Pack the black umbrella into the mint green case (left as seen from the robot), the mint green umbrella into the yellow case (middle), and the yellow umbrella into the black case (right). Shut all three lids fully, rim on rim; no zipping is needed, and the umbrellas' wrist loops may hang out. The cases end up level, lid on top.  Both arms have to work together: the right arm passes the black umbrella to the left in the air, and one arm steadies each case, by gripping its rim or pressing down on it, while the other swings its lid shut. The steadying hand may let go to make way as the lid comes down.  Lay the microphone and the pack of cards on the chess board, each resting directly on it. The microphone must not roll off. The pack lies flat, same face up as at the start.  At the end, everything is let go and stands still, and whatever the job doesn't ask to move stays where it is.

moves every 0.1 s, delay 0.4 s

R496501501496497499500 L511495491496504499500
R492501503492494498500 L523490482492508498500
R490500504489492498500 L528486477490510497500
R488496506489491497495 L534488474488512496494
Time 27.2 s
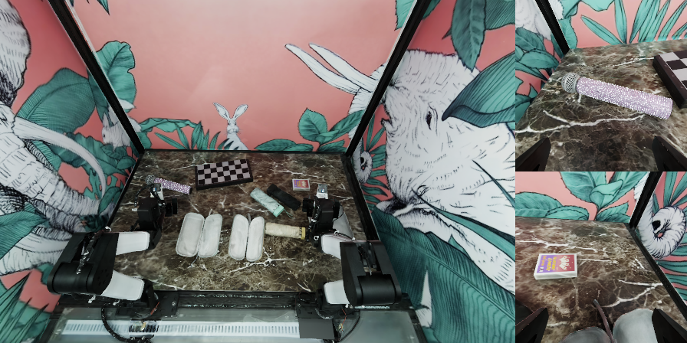C551 R566693380527537589596484477095 L396696381477538590597517517094

R487496505488490497495 L534496473484512496494
R487501503486490497500 L533497474483512496500
R486502502485489497500 L534494473483512496500
R485502502485488497500 L534492471483512496500
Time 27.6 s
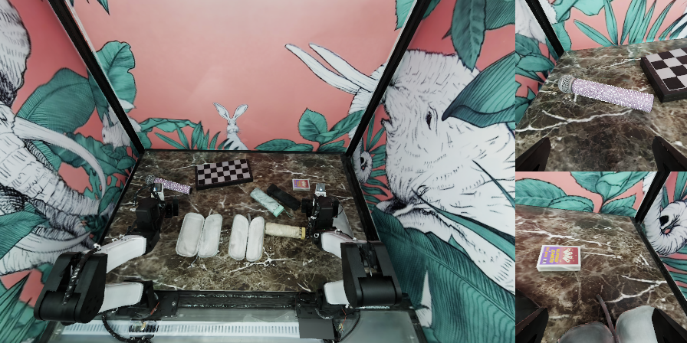C551 R564695380525543587596482481095 L400691377482540590598517512094

R485502501485488497500 L533492471483511496500
R484504501484488497495 L532492469483511496494
R484506500483488496495 L532491468483511496494
R484509500483488496500 L530491469484510496500
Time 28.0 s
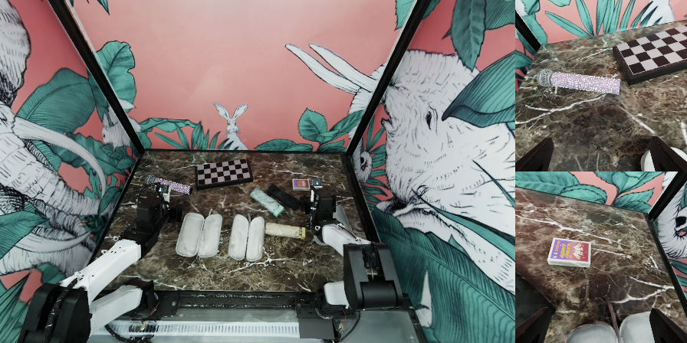C551 R561694382519552583597478492090 L410688369495551586599515497089

R484510498482488496500 L531488468485510496500
R484509498481487497500 L531487468485510495500
R484508498482488497500 L530486469485510495500
R482508499480486496495 L518489478489506497500
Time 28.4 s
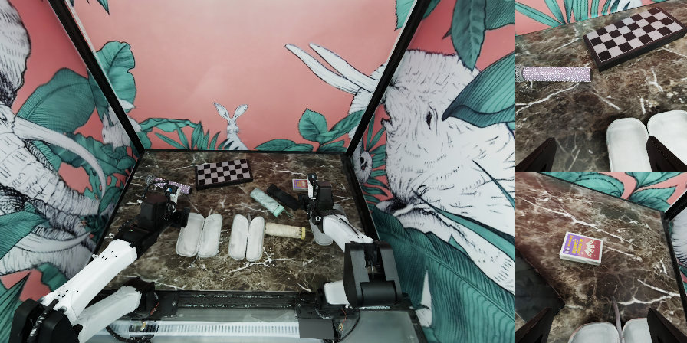C551 R558693384512563577596474506086 L423684361509563577597510480083

R480510497478484496495 L507494486493502498500
R479510497476483496495 L501500492495500499500
R479510495474482495500 L500499495497499499500
R479510492473482495500 L501497498
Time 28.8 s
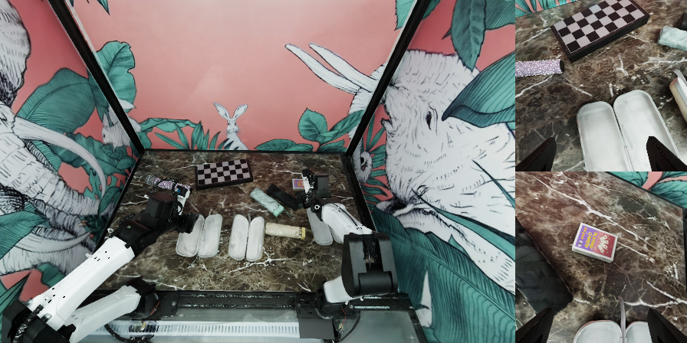C551 R554694385506574567594473520085 L433679353521572566594503467083

R479511490473482495500 L501496499
R480512487472482495495 L502495499
R481512486472483495495 L502495499
R481511486472483496495 L502495499
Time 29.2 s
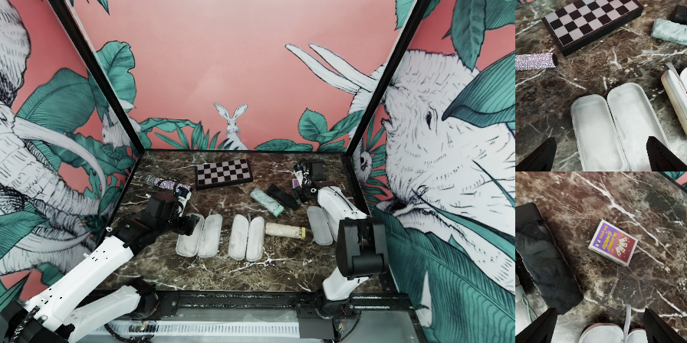C551 R549694389501585553589475539079 L434680350522575563594501466083

R482510484473483496500 L501495500
R483511483473484496500 L501495500
R484511482474485496500 L501494500
R488510480479489497500 L501494501
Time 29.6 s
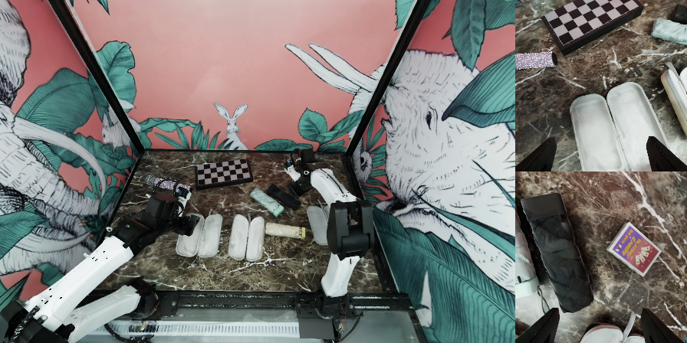C551 R543695391499594533580481557074 L434680350522575562594501466083

R492512479483492498500 L501494501
R496511479487494499500 L501494501
R496511485489495499500 L502494501
R495512489491496499500 L501494501
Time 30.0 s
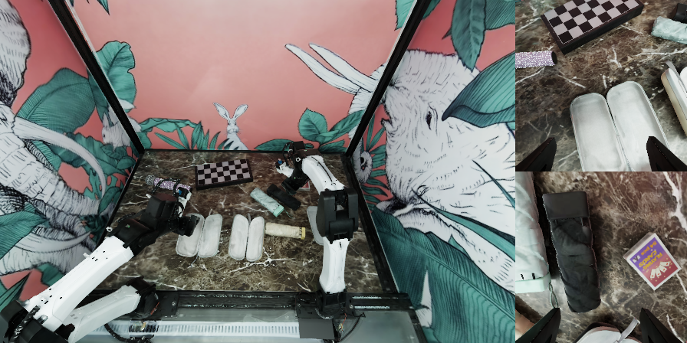C551 R538697393499599516571490570072 L434680350522575562594501466083

R494513491492496500500 L501494501
R494512491492496500500 L501494501
R494509491493497500500 L501494501
R495506491494497500500 L501494501
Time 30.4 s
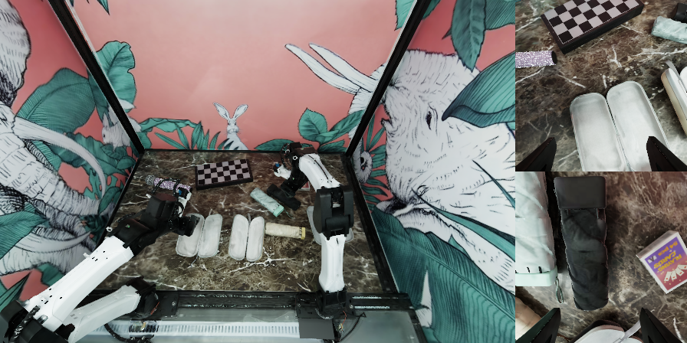C551 R538699391500600508568494573072 L434680350521575562594501466083

R495504491494498500500 L502494501
R495503491495498500500 L501495501
R496503491495498500500 L501498500
R496504491495498500500
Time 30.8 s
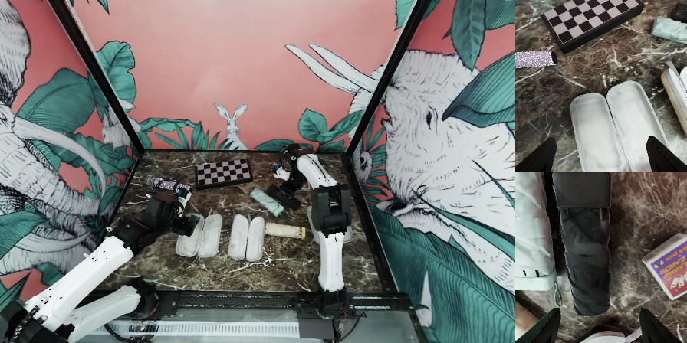C551 R537702391501600505566496575072 L434680350521576562594501466083

R496504491495498500500
R496504491495498500500
R496504491494498500500
R496504491495498500500
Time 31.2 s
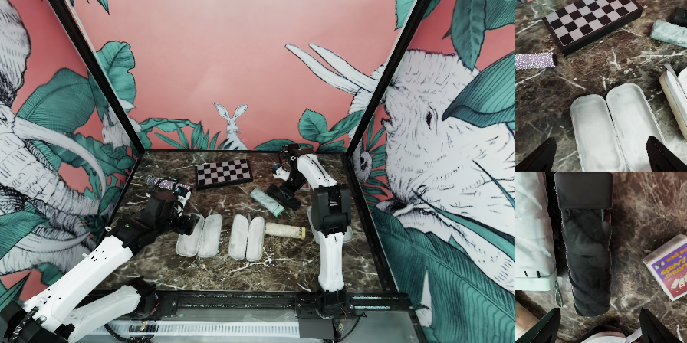C551 R537702391501600505566496575072 L434679350522575563594500467083

R497504492495498500500
R497503493496499500500
R498503493496499500500
R498503493496499500500
R498503493496499500500
R498503493496499500500
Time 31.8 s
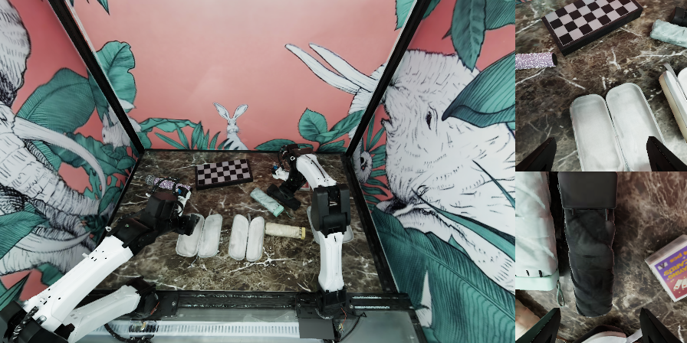C551 R537702390501600504565497576072 L434679350522575562594500466083

R498503493496499500500
R498503494496499501500
R498502496497499501500
R499501498
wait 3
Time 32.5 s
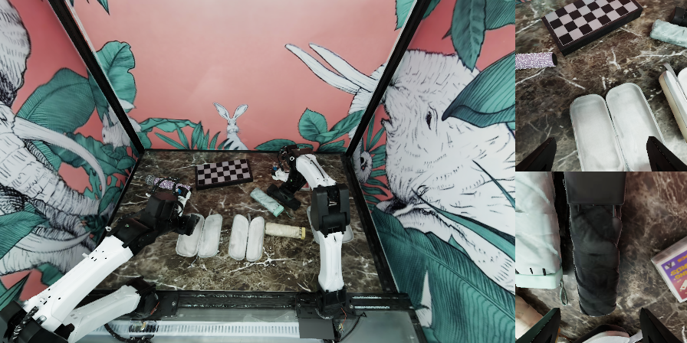C551 R536703389501600501565498576072 L434679350522575562594500466083

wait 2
R501513499
R503528497501499500500
R503529496
R503531498
R502528506504500500500
R502528506504500500500
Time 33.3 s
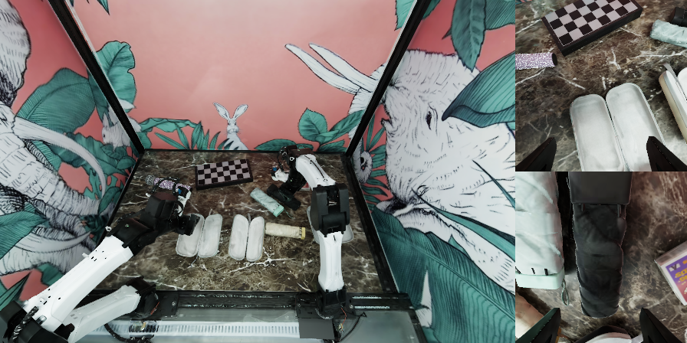C551 R536705388500600500564500577072 L434679350522575562594500466083

R502527504
R502519503
R502513503
R503508502501500500482
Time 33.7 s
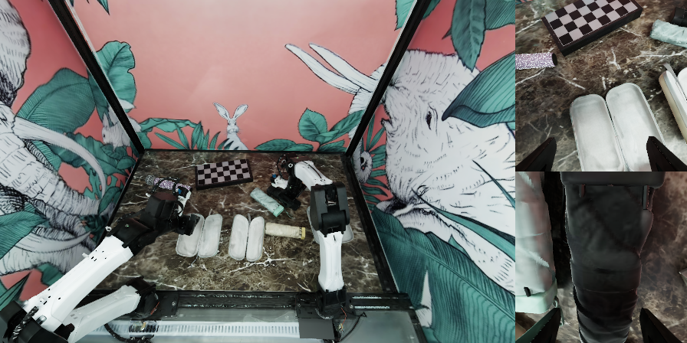C551 R536714386500600499564501577072 L434679350522575562594500466083

R503507500500500500482
R503507498499501500491
R503507498
R504506498
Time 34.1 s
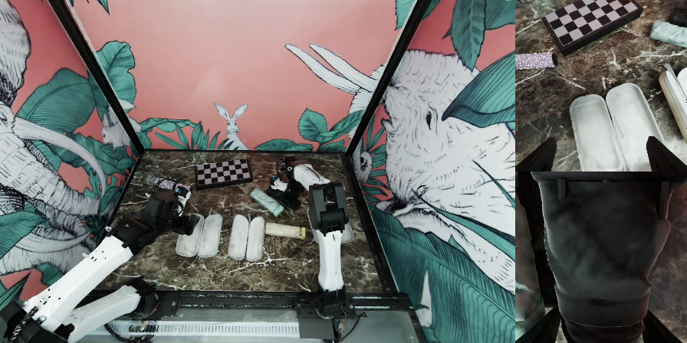C551 R536718388500600501563499577068 L434679350522575562594500466083

R503506498
R504505498500501499482
R504505498500501499482
R504505498499501499488
R504505498499501499492
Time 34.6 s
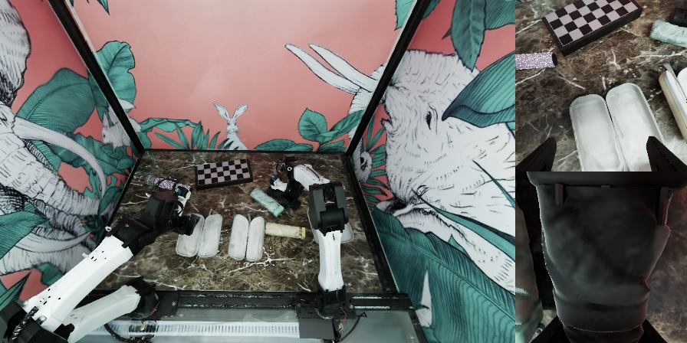C551 R536719388500600501563499578054 L434679350522575562594500466083

R504505498499501499492
R504505498499501499492
R504505498499501499486
R504505498
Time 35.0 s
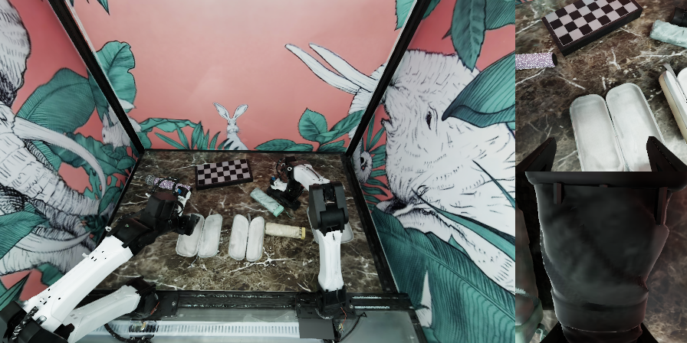C551 R536719388500600501563499578044 L434679350522575562594500466083

R503505498
R503505498
R502505498
R502491497
R502477497
R502462497499501501490
R501449498499501503490
R500444502501502505490
R491445500500504512490 L505497505498503494500
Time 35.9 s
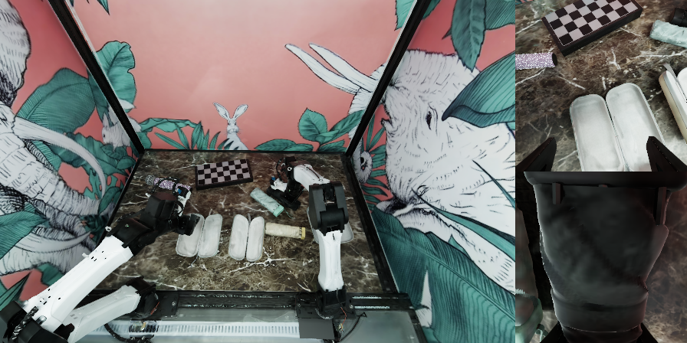C551 R536719388500600501563500578044 L434679350522575562594500466083

R482448494498505518490 L509494509496505488500
R471451489496506523490 L514492513494507483500
R463453487496506526490 L517494516493509480500
R458454487496507528490 L521493515493511478500
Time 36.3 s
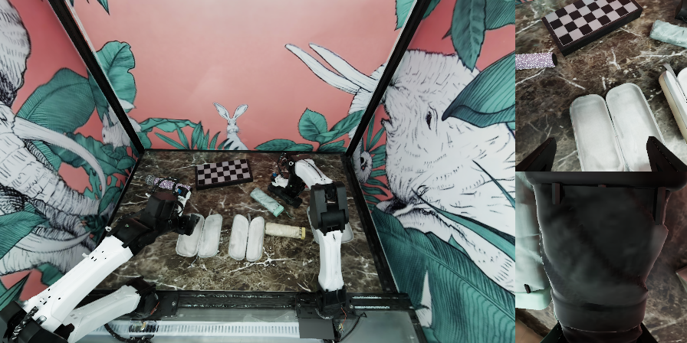C551 R537711387499600497564503577044 L435679350523575562594500466083

R455453487496508529490 L523491515493513476500
R453450488497509530490 L524489515494513475500
R452446490498509531490 L524488515495514474500
R451444490498509532490 L524488515495514474500
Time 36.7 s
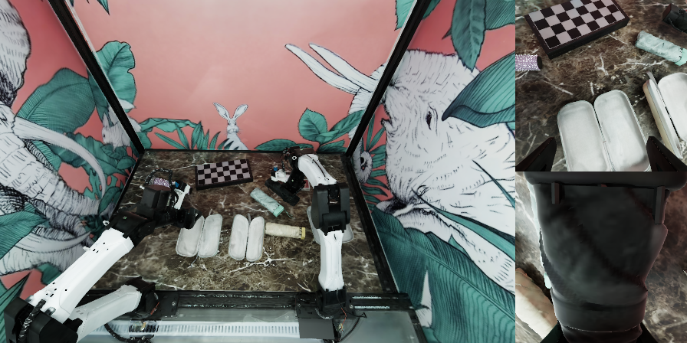C551 R531704385482598490566520573044 L437677354537574556592482464083

R450442488498509532490 L523486515494513473500
R448444486497508533490 L523485515494513473500
R447445486497508533490 L522484514494512472500
R447444488498508534490 L521484513493512472500
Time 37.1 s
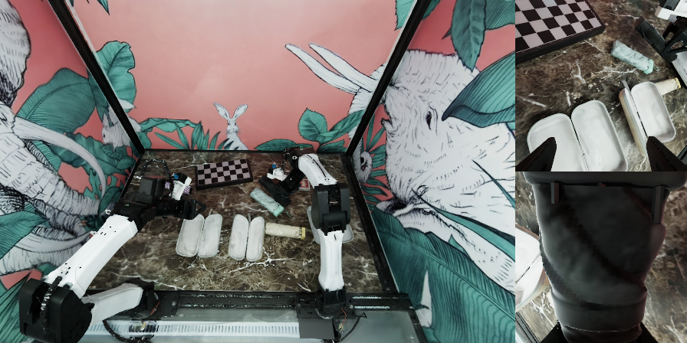C551 R522700382462591485565538565044 L442675358555569547583461460083

R448442489498508535490 L520484513493512471500
R449440491499508535490 L518483514493511471500
R450438493500508536490 L517483514493511471500
R450437493501508536490 L516483515493511472500
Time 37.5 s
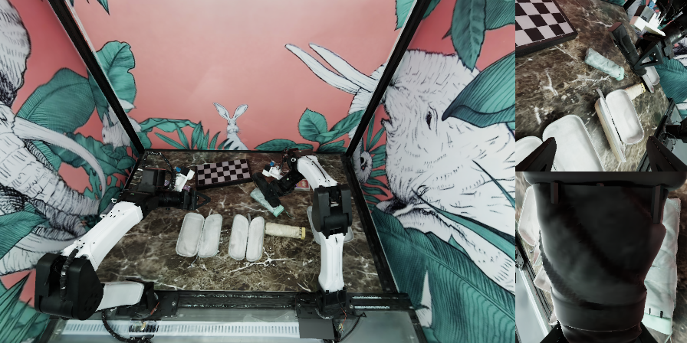C551 R510693378440578483560558555044 L448673363575556536566439456083

R451435493501508536490 L516482515494511472500
R463440499504505529490 L510485511496508480500
R466438502506503528490 L508486508497508482500
R469439504507503527490 L507490505496508483500
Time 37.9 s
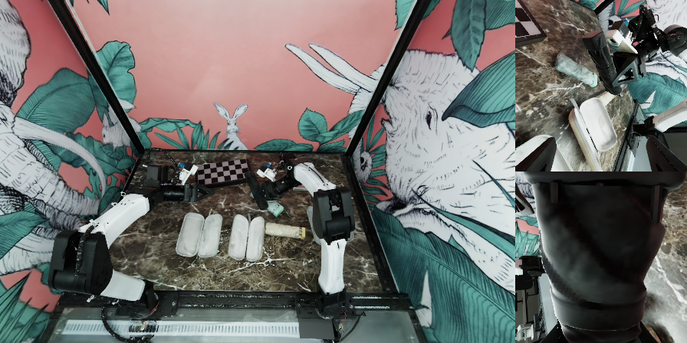C551 R496687372419557484547578541044 L454670368591535523541419458083

R471442498507502526490 L508496505495508484500
R476443497508500522490 L505502502495506489500
R479441500511499520490 L503500501497505491500
R482441500512498519490 L503498500498505492500
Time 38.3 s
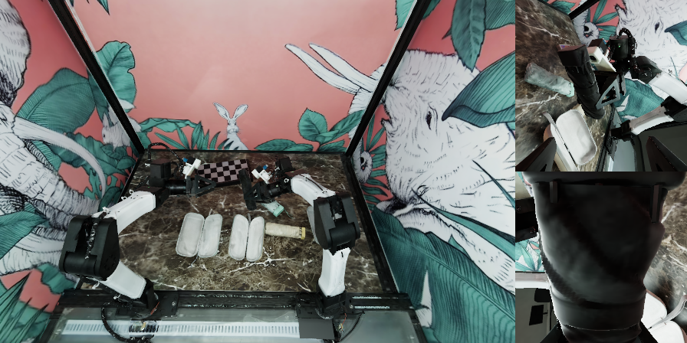C551 R487683370409539489534589531044 L458664373598516516521411460083

R484444497512498517490 L504502499498505492500
R485446494512497516490 L504507499496504493500
R486448493513497515490 L504507498496504494500
R487448493514498515490 L503504498497503495500
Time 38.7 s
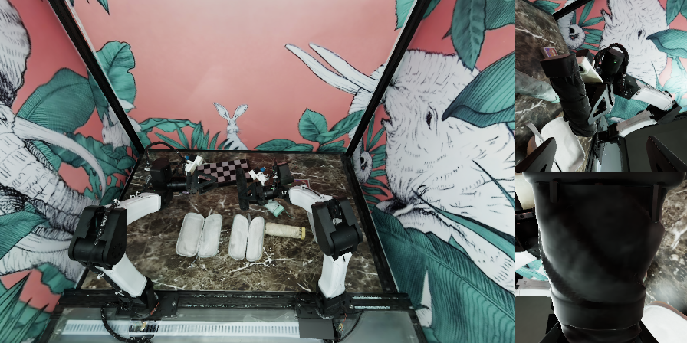C551 R481680370404527493525594524045 L460662376599504512508408463083

R488449493514498514490 L503503498498503495500
R489450494514498513490 L502504498498502496500
R492452495515498511490 L501506499498501497500
R495455496515498510490 L500505499
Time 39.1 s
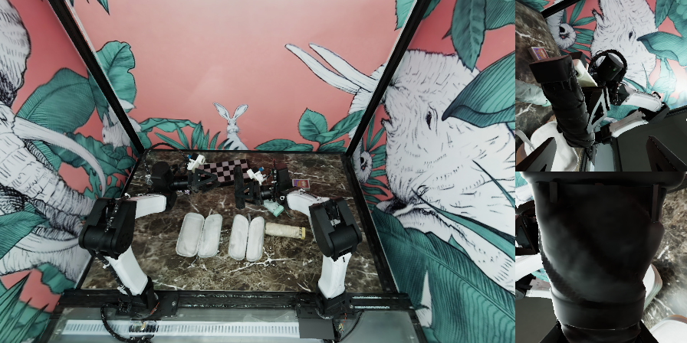C551 R477678370402520495518596521045 L461662377600497508500406465083

R497459496514498508490 L500506499
R497461496514498508490 L500508500
R497462495514498507490 L500509501
R497463495514498507490 L500510501
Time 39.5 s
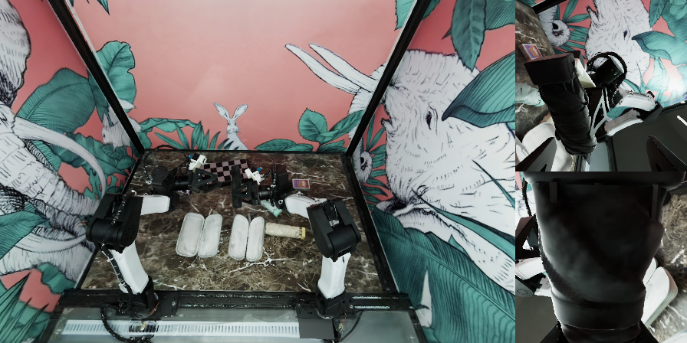C551 R475675369401514496513597521045 L462661376600494505496406466083

R498464495514497507490 L500511501
R498464495514498507490 L500511501
R497464495514497506490 L500511501
R498465494514497506490 L500511501
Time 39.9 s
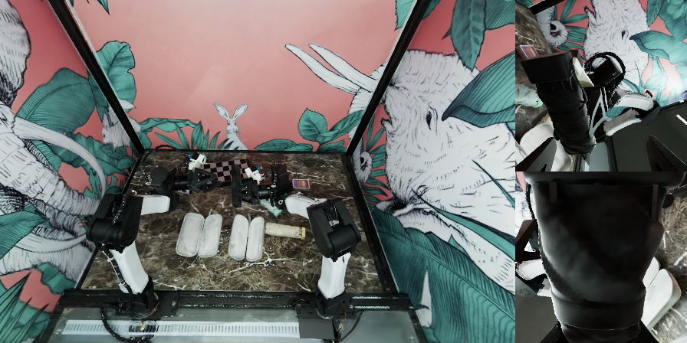C551 R475674369401513496512597521045 L462660376600493505495406465083

R498465495514497506490 L500511501
R498464495514497506490 L500510501
R497464495514497506490 L500508500
R497464495514497506490 L500505499
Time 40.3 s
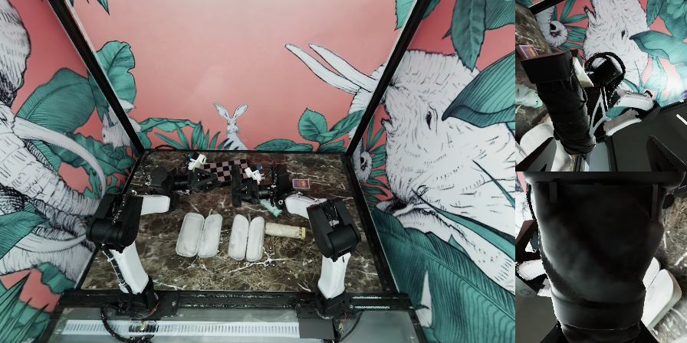C551 R475674369401513496512597521045 L462660376600493505495406465083

R498464495515497506490 L499504499
R498464495515497506490 L499504499
R497464495515497507490 L499504499
R497464495515497507490 L499504499
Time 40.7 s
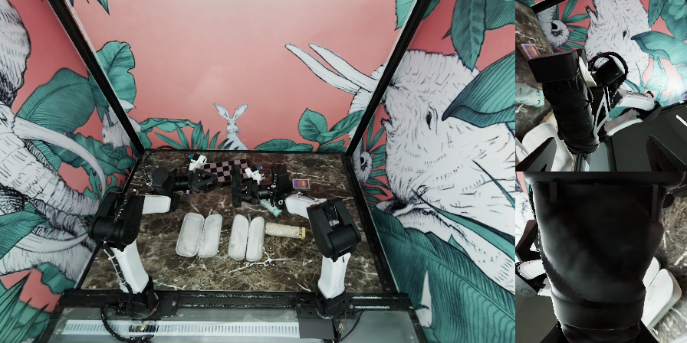C551 R475674369401513496512597520045 L462662377600493505495406466083

R497464495515497507490 L500504499
R498464495514498506490 L500504500
R498464495514498506490 L500502500
R497464495514497506490
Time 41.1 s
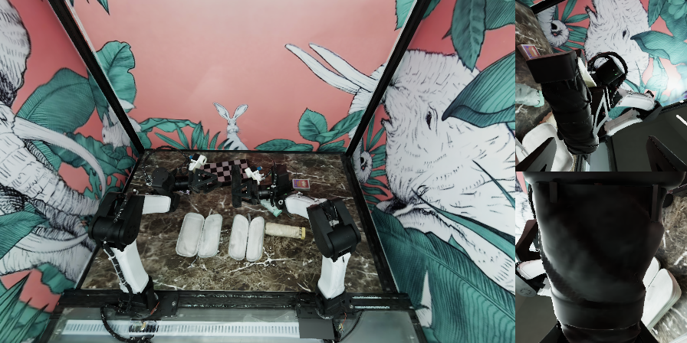C551 R475674369401513496512597521045 L462662377600493505495406466083

R497465494514497506490
R498464495514497506490
R498464495514497506490
R498464495514497506490
R497464495514497506490
R497464495514497506490
R497465495514498506490
R498468496513498506490
R497469496513498506490
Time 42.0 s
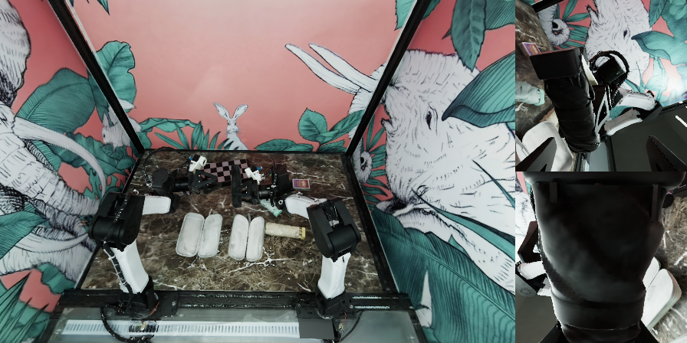C551 R475674369401513496512597521045 L462662376600493505495406467083

R498470496513498506490
R498470496512498505490
R498471496511498505490
R498471496511498505490
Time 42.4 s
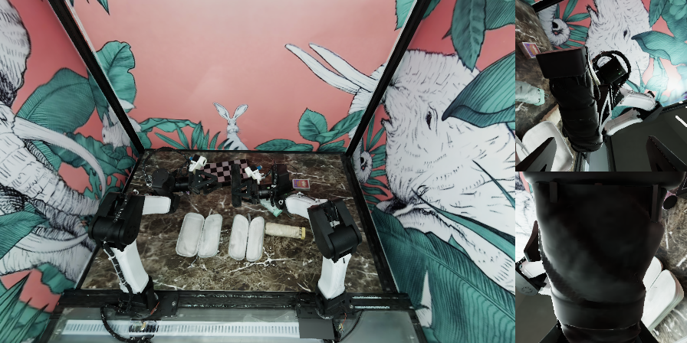C551 R475672369401512496511597522045 L462662376600493505495406467083

R498472495511498505490
R498471495511498505490
R498472495511498505490
R498472496511498505490
R498472496511498505490
R498471495511498505490
R498471496511498505490
R498472496511498505490
R498472496511498505490
R498471495511498505490
R498472496511498505490
R498472496511498505490 L507507502497501498506
R498472495511498505490 L514514504494502497506
R498471495511498505490 L521516505492502496509
R498472496511498505490 L524509505493501496506
R498472496511498505490 L527493506499500496500
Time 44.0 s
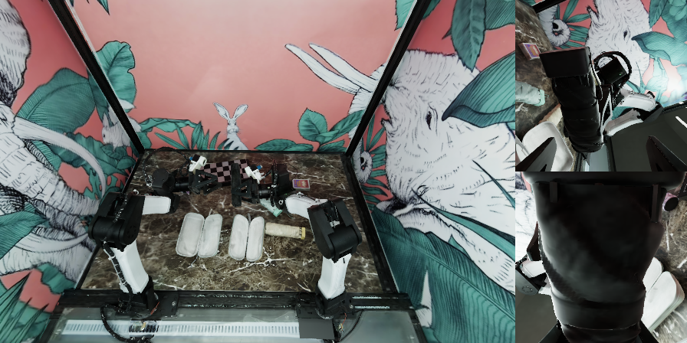C551 R475672369401512496510597524045 L462663376600493505495406467084

R498471495511498505490 L529484507502499497500
R498472496511498505490 L526484508503498497489
R498472495511498505490 L521489508502498498489
R498471496511498505490 L512491508502498499491
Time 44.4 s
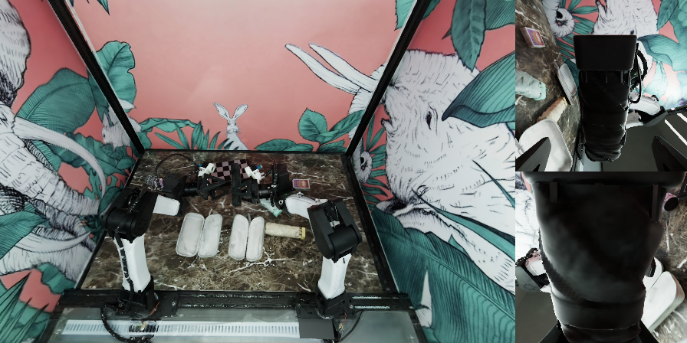C551 R475672369401512496510597524045 L469671376600492503493403478094

R498472496511498505490 L506492508502498499500
R498472495511498505490 L502494507502498499482
R498472495511498505490 L501493505502499499483
R498472495511498505490 L501493504503499499491
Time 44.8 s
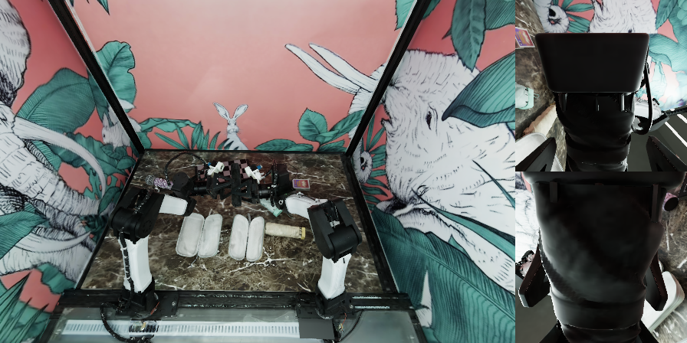C551 R475672369401512496510597524045 L477669376599490503491403478083

R498472495511498505490 L501493504
R498472496511498505490 L501493503
R498474496510498505490 L501493503
R499481497508498504490 L501494503502500500476
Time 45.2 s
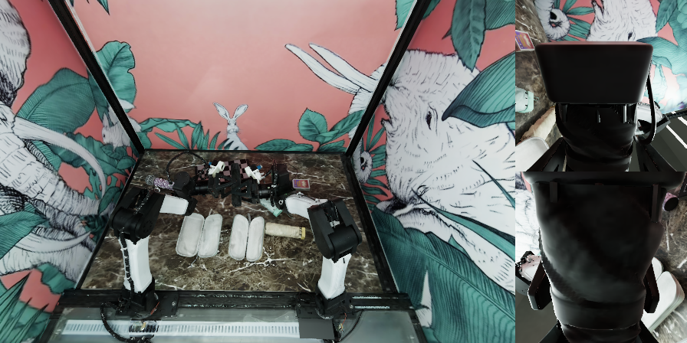C551 R475672369401512496510597524045 L478669377599490504491403478064

R499482498508498503490 L501495503501500500476
R498481497509498504490 L501498502499500500487
R498480497509497504490 L500499502498500501495
R498480497509497504490 L500499502498500501495
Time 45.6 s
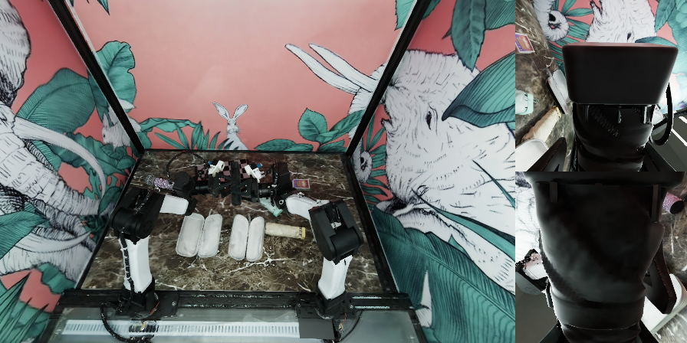C551 R474669369401511496509596526045 L478668378599489504491404475059

R498480497509497504490 L500499502498500501495
R498480497509497504490 L500499503498500501485
R498480497509497504490 L500499502
R498480497509497504490 L501499502498500501486
R498480497509497504490 L501499502498500501486
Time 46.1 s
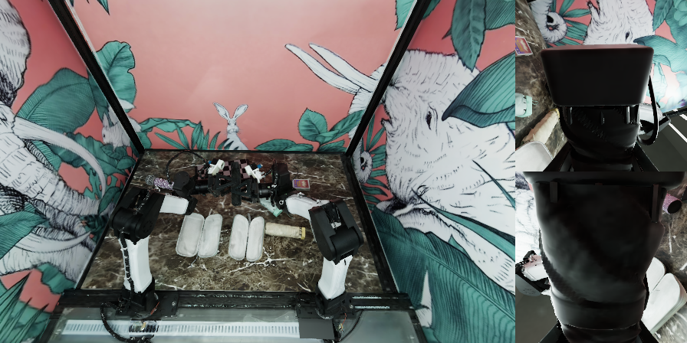C551 R475670369401511497510596525045 L478667378599489504490404474045

R498480497508497504490 L500499503498500501486
R498481497508497504490 L500499502
R498481497508498504490 L500500503
R498481497508498504514 L500500503
R498481497508497504506 L500500502
R498482497507498504500 L501500502
R498486498506498503495 L500500502
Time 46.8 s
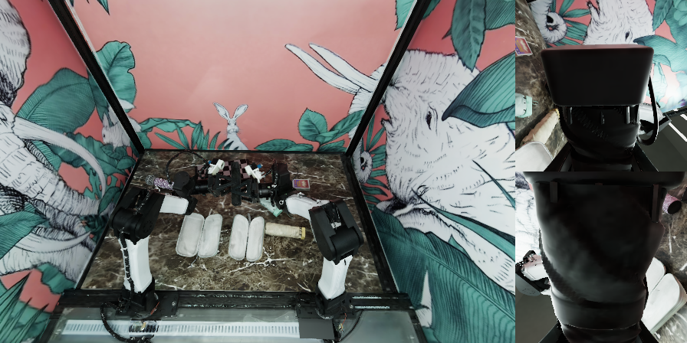C551 R475670369401511497510596526045 L478667378599489504490404474045

R498486498505498503500 L501502502
R498486498505498503500 L501502502
R498486498505498503500 L500503502
R498486498505498503525 L501503502
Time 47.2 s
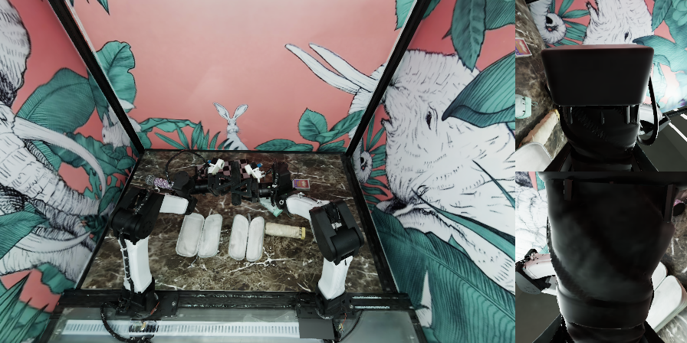C551 R475669369401510496509596528052 L478666378599488505490404473045

R498486498505498503525 L501502502
R498490500503499502513 L501502502
R498496502
R498497502 L501502501
R498497502
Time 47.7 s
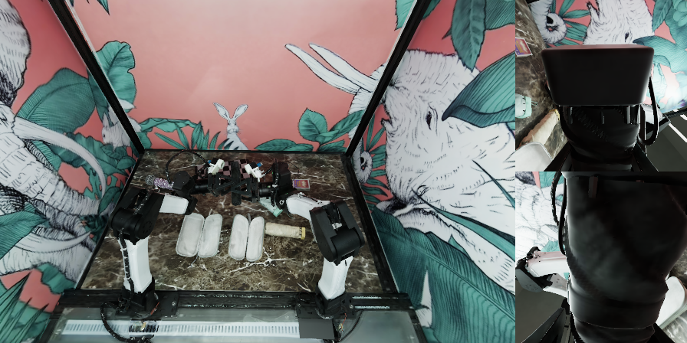C551 R475667368400509495507595531070 L478667378599489505490404474045

R513496503501500500509
R528494503501500500509 L500502501
R528496504500501500505
R533502500499504497500 L493503501
R536508498498509493500 L483508500497501502490
R530516490498514488491 L475514497495501508490
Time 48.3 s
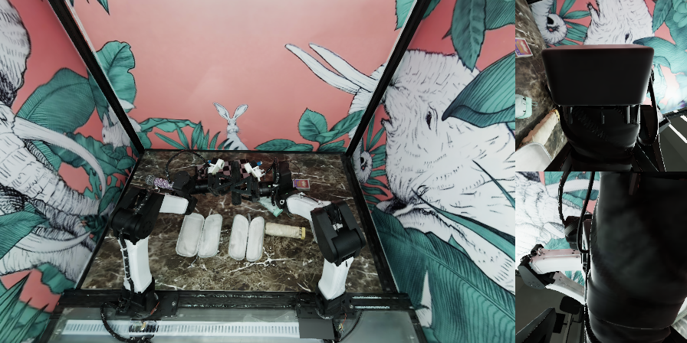C551 R475665367400508494505594533083 L479667378599489505490404474045

R522524484497519484491 L470520496493499514490
R511531479496521481489 L465526495492498521490
R505543481493524478493 L467526495492498523490
R501572484483528474491 L477514484497501523490
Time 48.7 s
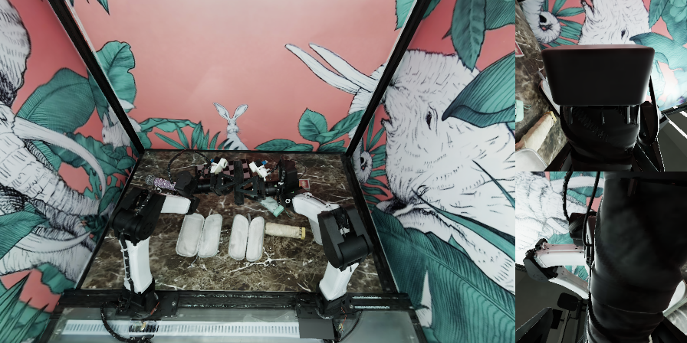C551 R480663366401508493505593536086 L481664377599487503488405471045

R505586497476525475494 L486500484502503516490
R512583508475521478500 L492492488504503509490
R515573515477517481500 L496488492505503503490
R513575503478520478500 L491489492505503507490
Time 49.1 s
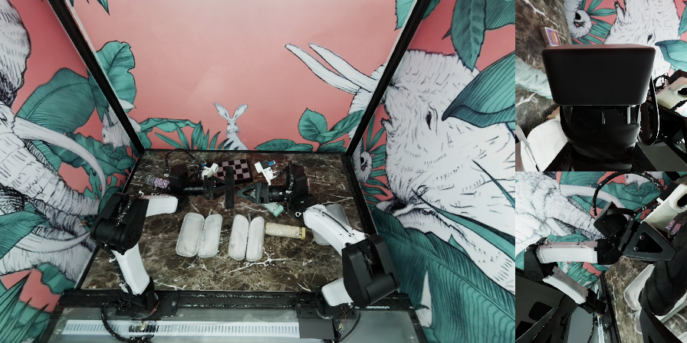C551 R482652355401512509515584553071 L471674377599508508509402484045

R512573499478518479494 L492482496507503505490
R510577489479522476494 L488482494507503510490
R514574496479520478500 L489479495507502506490
R516575501478518480500 L491477497507501503490
